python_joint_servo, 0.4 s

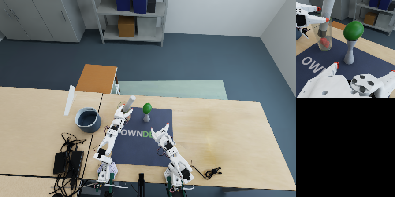R joints -37 -48 43 28 -87, 209 -65 148, 77 46 -44, 54 -84 6, 86. L joints 11 -7 22 -14 -105, 320 109 177, 97 -24 -5, 25 91 33, 48. Camera -138 -23 971, 55 0 -83, 5 -100 3
right.servo_j([-0.643, -0.838, 0.744, 0.493, -1.523])
right.gripper.move(0.086)
left.servo_j([0.198, -0.118, 0.390, -0.238, -1.839])
left.gripper.move(0.048)

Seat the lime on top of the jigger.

right.servo_j([-0.652, -1.190, 0.962, 0.665, -1.519])
right.gripper.move(0.087)
left.servo_j([0.195, -0.519, 0.720, -0.100, -1.839])
